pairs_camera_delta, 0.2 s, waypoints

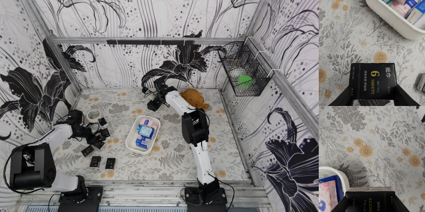R -49 -6 992, -45 27 85, 55 -67 50, 56. L -331 168 890, 50 27 82, 49 69 -53, 56. Camera 888, 0 -63 -77

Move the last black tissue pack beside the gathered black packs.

R: position x=-31 y=+11 z=-28 rotation rx=+2.6 ry=-4.9 rz=-1.2 grip=-14 | L: position x=-26 y=+34 z=-19 rotation rx=-1.9 ry=-1.0 rz=+1.3 grip=-14
